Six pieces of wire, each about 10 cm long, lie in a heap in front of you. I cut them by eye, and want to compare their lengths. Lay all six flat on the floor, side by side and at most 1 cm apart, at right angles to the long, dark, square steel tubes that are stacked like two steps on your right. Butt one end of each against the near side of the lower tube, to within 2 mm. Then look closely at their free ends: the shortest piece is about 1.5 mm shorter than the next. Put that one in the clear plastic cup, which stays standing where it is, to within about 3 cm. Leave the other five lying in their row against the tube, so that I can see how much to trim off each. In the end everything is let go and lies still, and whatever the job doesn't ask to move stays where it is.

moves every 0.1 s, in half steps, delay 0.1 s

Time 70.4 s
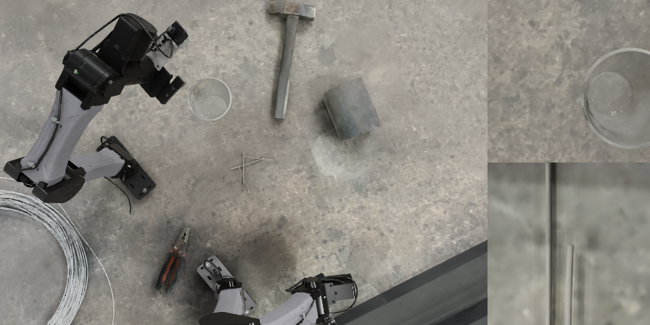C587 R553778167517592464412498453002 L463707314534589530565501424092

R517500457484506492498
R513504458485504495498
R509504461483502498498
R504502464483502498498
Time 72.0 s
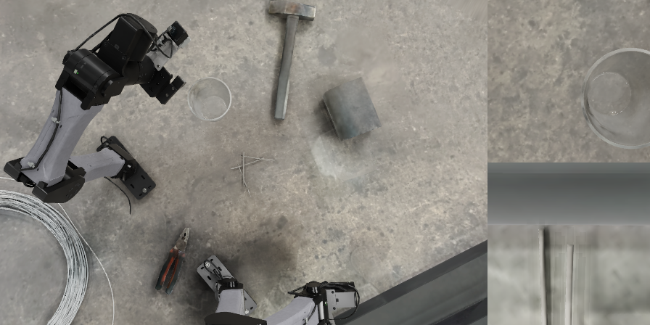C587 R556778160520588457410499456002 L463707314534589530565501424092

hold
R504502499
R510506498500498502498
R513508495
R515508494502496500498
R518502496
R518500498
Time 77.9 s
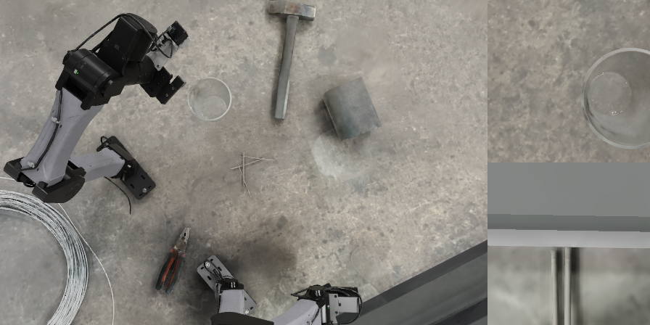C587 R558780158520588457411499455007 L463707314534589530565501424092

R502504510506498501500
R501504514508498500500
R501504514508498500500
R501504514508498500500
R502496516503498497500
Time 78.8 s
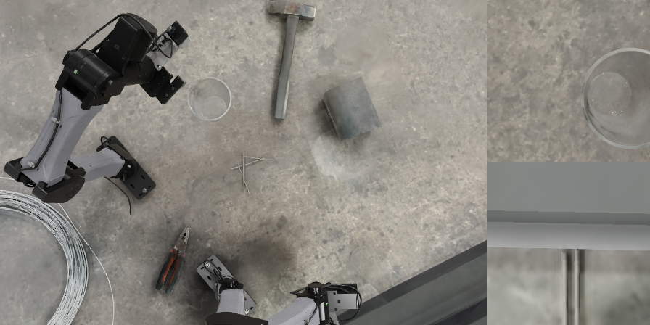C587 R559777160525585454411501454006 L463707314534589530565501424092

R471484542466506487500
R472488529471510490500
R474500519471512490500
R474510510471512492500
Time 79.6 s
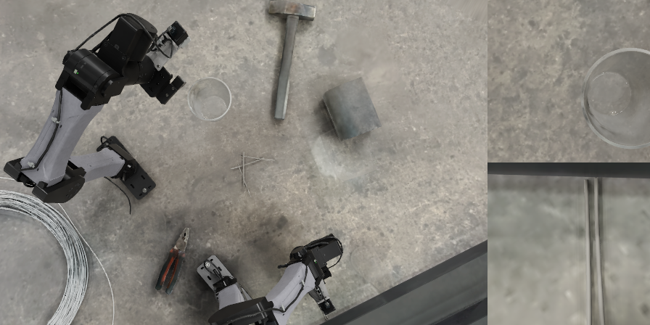C587 R555777173533572439411502454006 L463707314534589530565501424092

R491512498478504495500
R491510498481502496500
R495508497485502497500
R497510495487502497500
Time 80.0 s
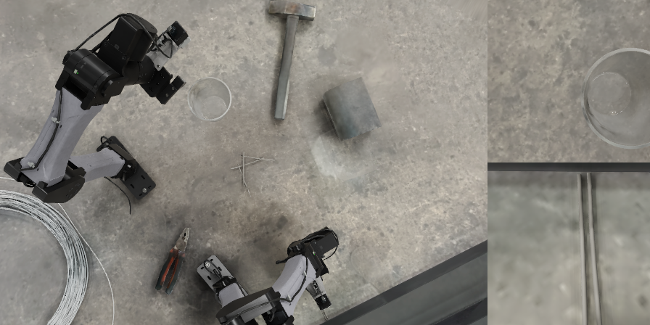C587 R555778173534568435411501455006 L463707314534589530565501424092

R496512493487500499500
R499512494490500500500
R499508496489498498500
R499506496490498500500
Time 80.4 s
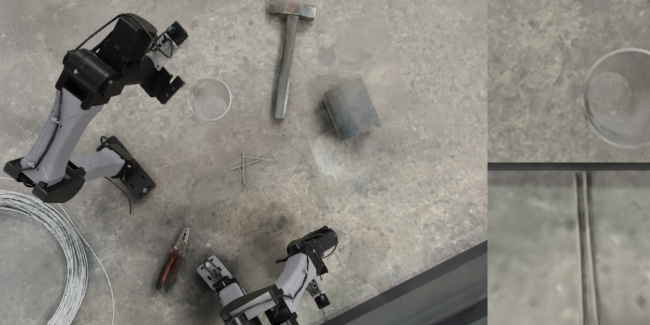C587 R554780173533567434410501456006 L463707314534589530565501424092

R499506496490498500500
R499506496490498500500
R499506496492498500500
R500504498493498497500
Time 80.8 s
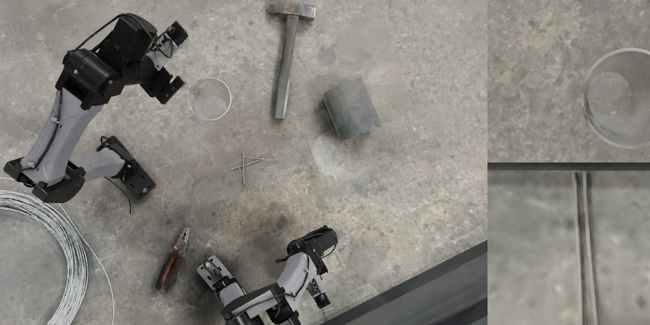C587 R554780173533566433410500456006 L463707314534589530565501424092

hold
hold
hold
hold
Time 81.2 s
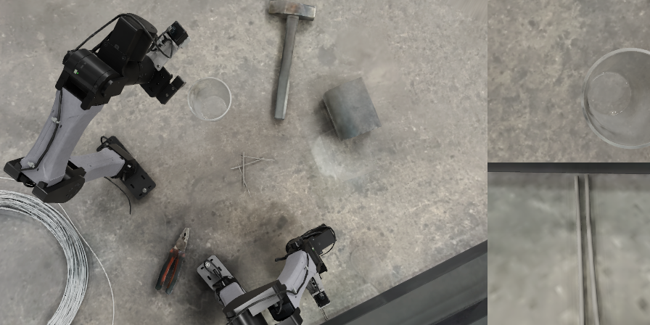C587 R554780173534564432411500455006 L463707314534589530565501424092

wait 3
R498502499
R498504499
R500504498
R503502497
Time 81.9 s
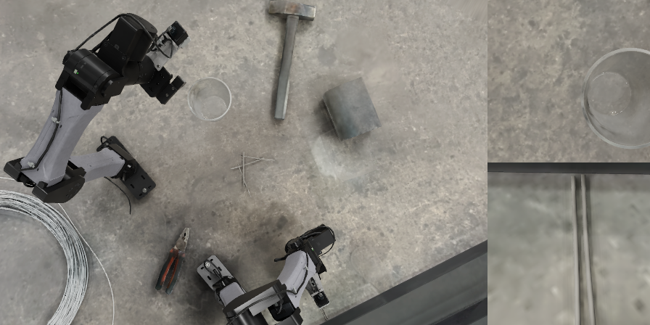C587 R554781172534564431411500455006 L463707314534589530565501424092

R503502495
R503502493
R503502493
R503502495
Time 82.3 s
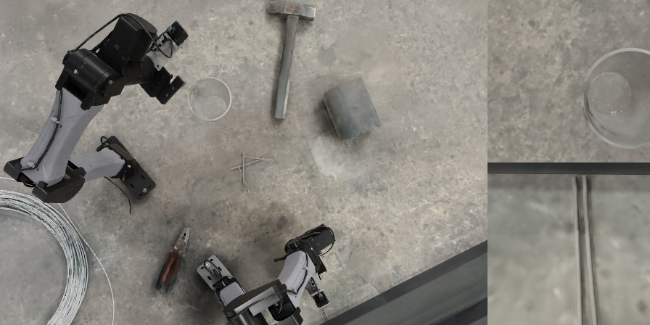C587 R554781172535563431411501455006 L463707314534589530565501424092

R503502493
R503502493
R501502494
R501502494
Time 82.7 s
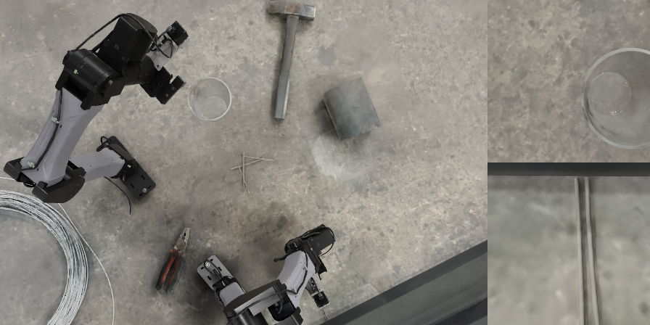C587 R555781172536563431411501455006 L463707314534589530565501424092

R501502494
R499502496
hold
hold
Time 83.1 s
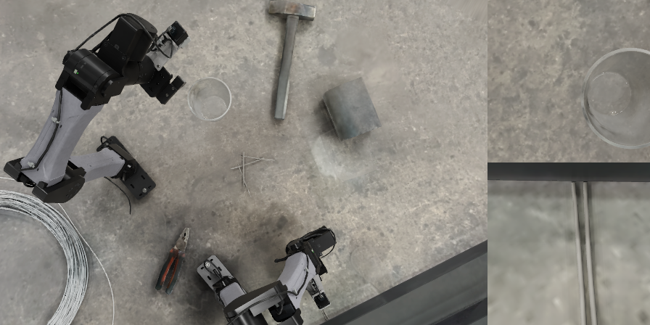C587 R555781171535563431411500455006 L463707314534589530565501424092

hold
R499496502
R499490504
R502484500
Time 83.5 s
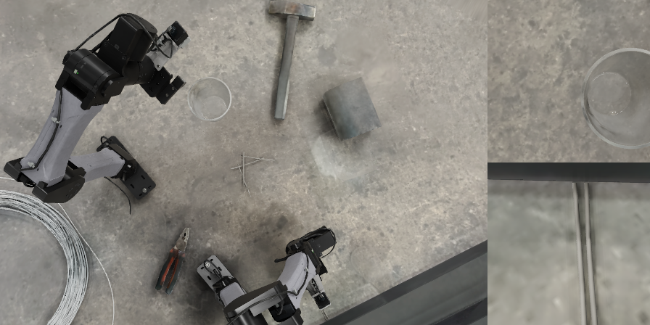C587 R555781171535563431411500454006 L463707314534589530565501424092

R503480497
R511474485
R517472477
R530474460
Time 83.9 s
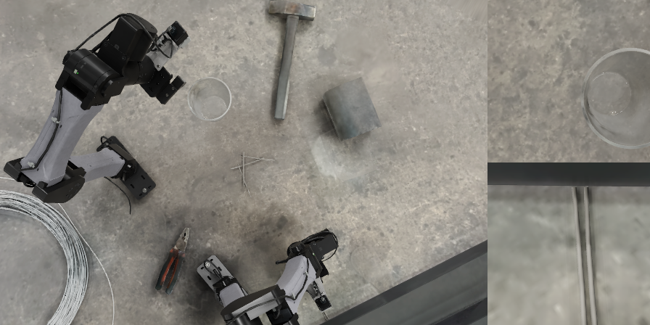C587 R555779170534565432410500455006 L463707314534589530565501424092

R539478456
R539482464
R539488472499494496500
R538492479499494496500
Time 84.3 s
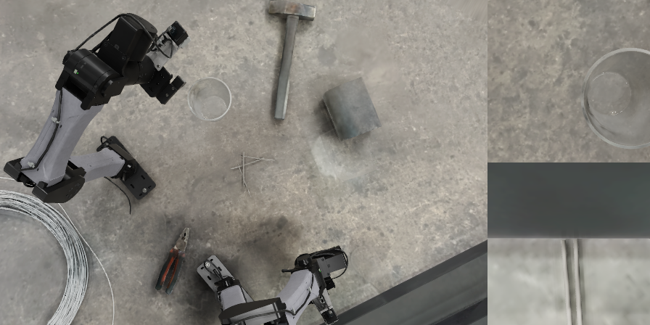C587 R559778162531565431410497457006 L463707314534589530565501424092

R536494479501496494500
R530494489501496494500
R525498492501496494500
R523502494501496494500
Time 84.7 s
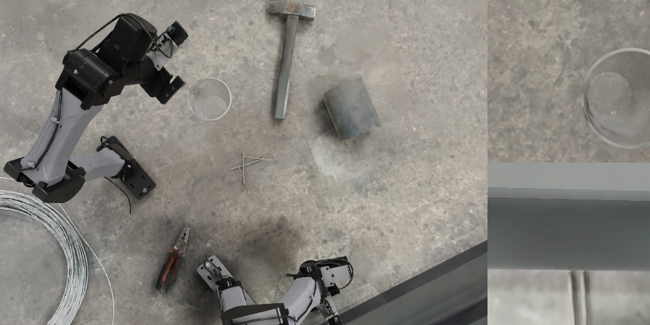C587 R561778158531565431410496456006 L463707314534589530565501424092

R522504491501498494500
R519504493501498494500
R518508496
R516512496
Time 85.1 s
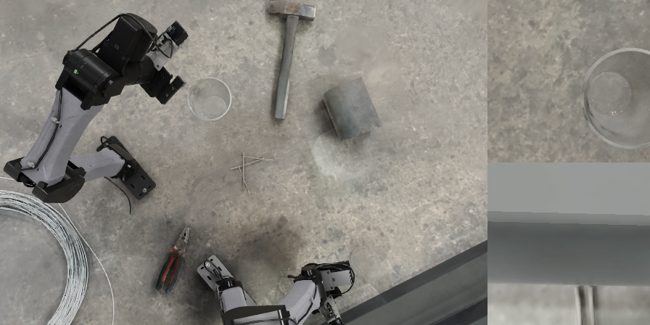C587 R563778157532565432411497455006 L463707314534589530565501424092

R516512498
R514510499
R513506501
R511504502
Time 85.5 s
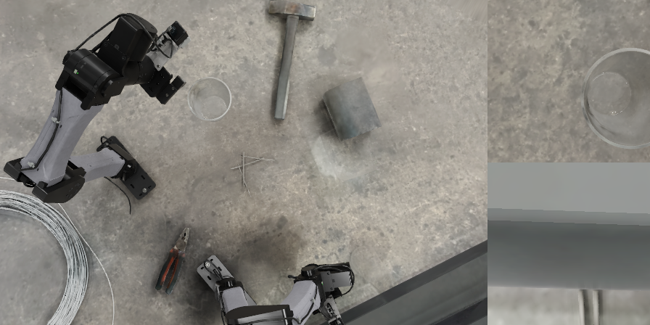C587 R564780156533565432411497455006 L463707314534589530565501424092

R511502502
R511502502
R511502502
R509502502
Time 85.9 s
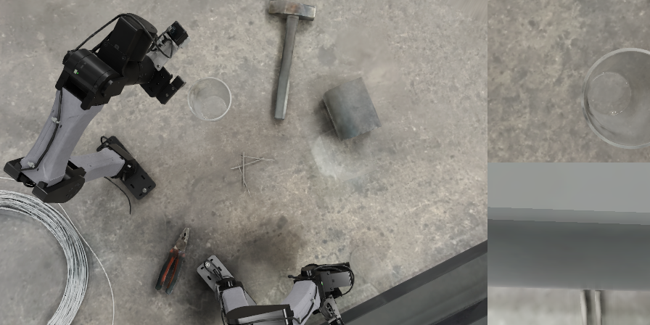C587 R564780156533565432411497454006 L463707314534589530565501424092

R508500500
R508498500
R506498501
R504498499
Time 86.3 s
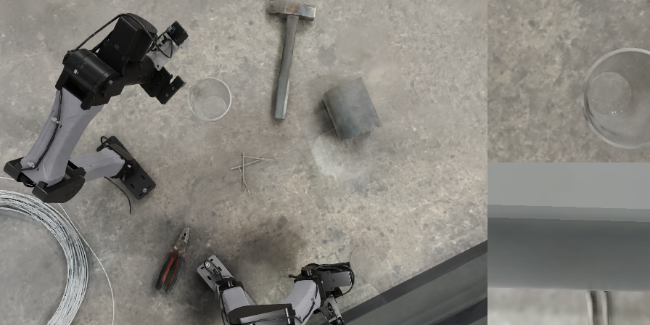C587 R565781156534565432411499454006 L463707314534589530565501424092

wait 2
R500498498
R498498499
R495498497
R495500495
R492500494
R490500492
R488500495
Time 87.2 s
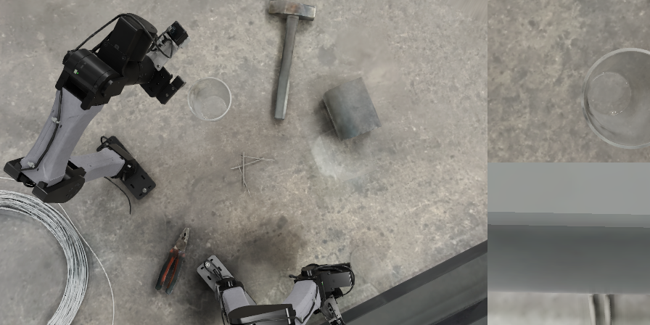C587 R565781156534565432411500455006 L463707314534589530565501424092

R488500495
R488500495
R488500495
R487500497
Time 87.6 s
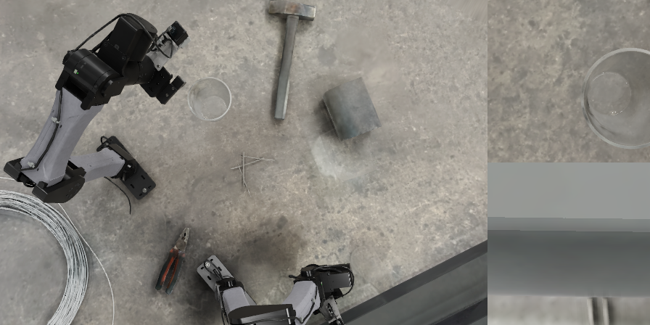C587 R565781156534564432411500455006 L463707314534589530565501424092

R487500497
R487500497
R491498498
R496498501
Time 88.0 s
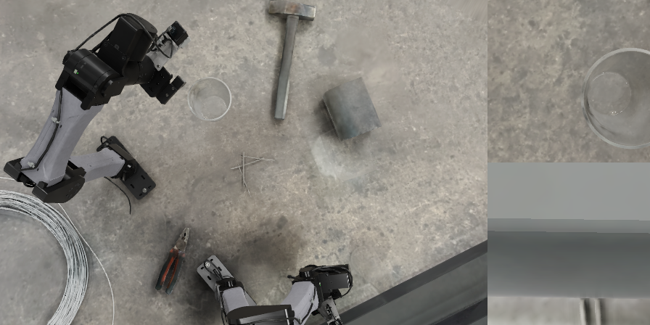C587 R564781155535564431411500455006 L463707314534589530565501424092

hold
hold
R498498500
R498498499
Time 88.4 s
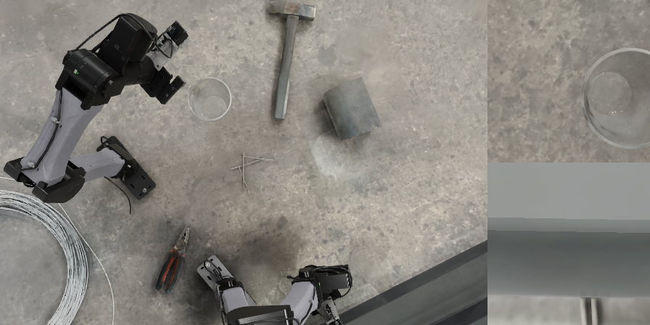C587 R564781155534564432411500455006 L463707314534589530565501424092

R498500499
R495500497
R498502499
hold
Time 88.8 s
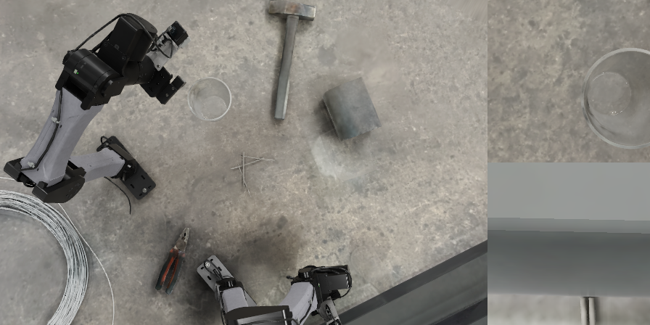C587 R563780155534565432411500455006 L463707314534589530565501424092

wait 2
R502496500
R506492501
R503482505
R504470509
R503456520500490498500
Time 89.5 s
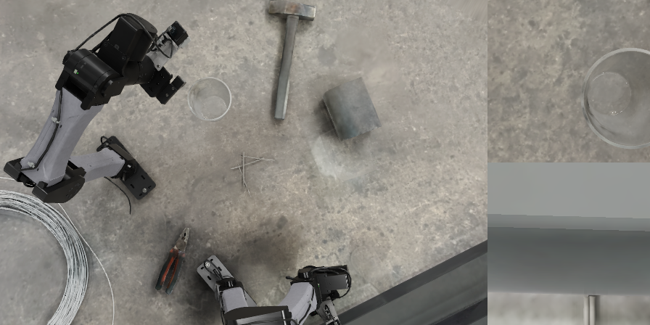C587 R562780155533565432411498455006 L463707314534589530565501424092

R503448528501482496500
R496446542501466498500
R484452553500454502500
R471464558498446509500
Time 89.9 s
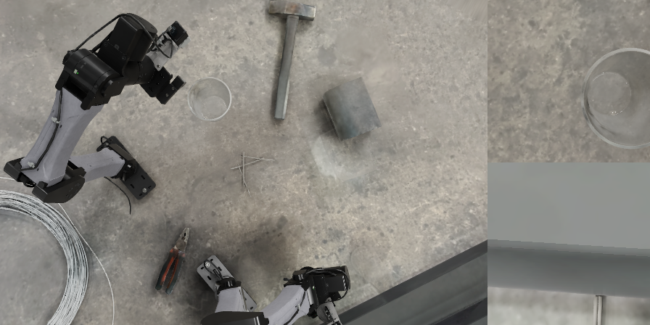C587 R562771158542564436415503447006 L463707314534589530565501424092

R470470565498442509500
R469476567498440509500
R467480569498440509500
R465484570496440511500
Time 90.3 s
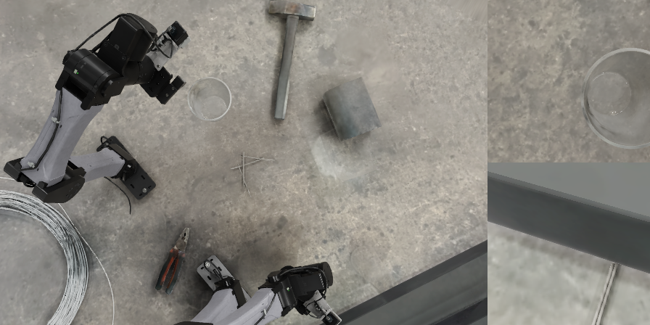C587 R557765167558564450433503426006 L463707314534589530565501424092

R463486570496440511500
R459490571496440511500
R457492570496442509500
R457496570496442509500
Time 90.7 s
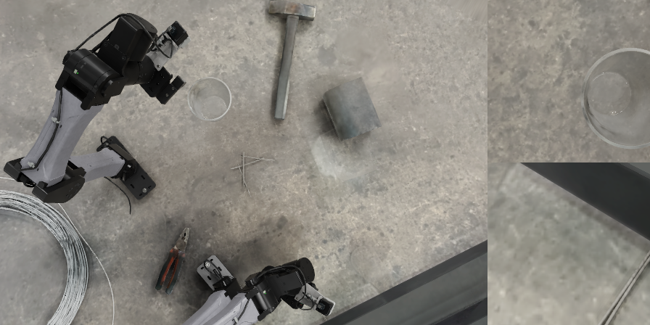C587 R552760177570565469458502409006 L463707314534589530565501424092

R457498570496442509500
R457498570496442509500
R455498570496442509500
R455500570497442507500
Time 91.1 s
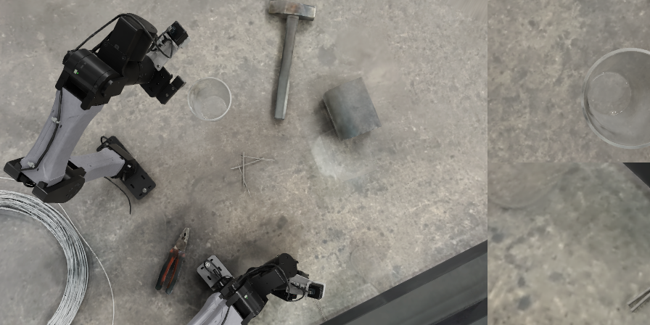C587 R545758186575566489485501401006 L463707314534589530565501424092

R453498571497442507500
R454498573497442507500
R454498573497442505500
R456496574499442504500
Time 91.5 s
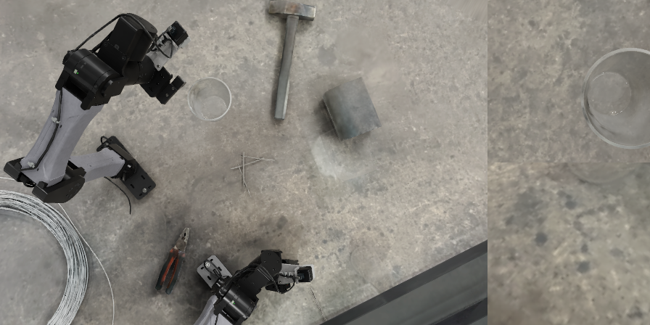C587 R538757196574567510514499401006 L463707314534589530565501424092

R456490576503442503500
R455490579503442503500
R453488581502440501500
R452484583504440501500
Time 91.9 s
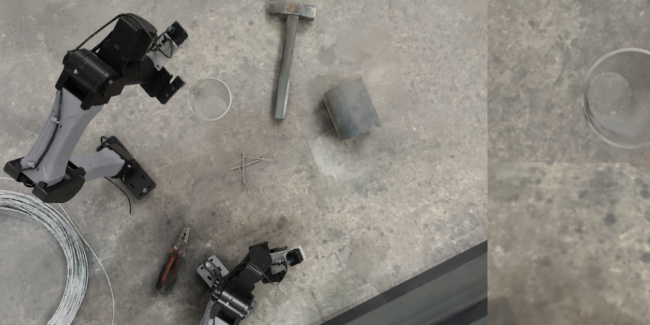C587 R532758204567569526538498407006 L463707314534589530565501424092

R454480585506440501500
R455478589508440500500
R454474593510438500500
R454470601514436499500
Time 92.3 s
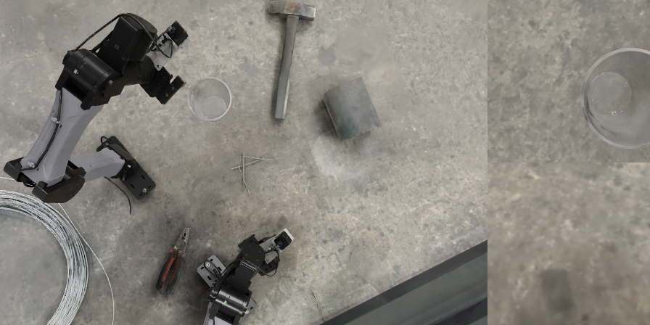C587 R524760212554573542564496424006 L463707314534589530565501424092

R453464606516436498500
R452460608518436500500
R450456610520434499500
R451450612524434498500
